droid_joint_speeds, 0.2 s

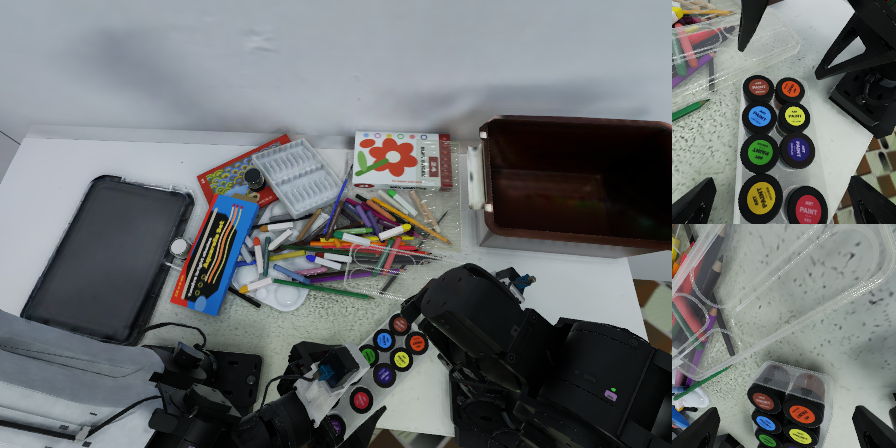R joints 57 43 25 -51 0 100, 89 -103 64, 19 29 -94, -65 -68 -34, 93. L joints -114 57 13 -9 -41 -57, 15 -2 65, 42 -68 -60, -74 -64 21, 93. Camera 50 2 557, 36 8 -93, 8 -100 -5

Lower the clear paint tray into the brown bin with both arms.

[-0.42, 0.42, 0.12, 0.01, 0.05, -0.21, 0.00, 0.31, 0.54, 0.18, 0.11, 0.02, 0.14, 0.00]
